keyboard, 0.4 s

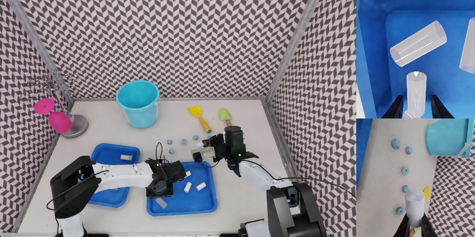R 106 751 483, -52 56 64, -21 -82 54, 16. L -84 862 315, -3 99 17, 100 2 8, 38. Camera 881, -1 77 64, 100 1 0

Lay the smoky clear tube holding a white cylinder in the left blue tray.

R> x2 L> d1
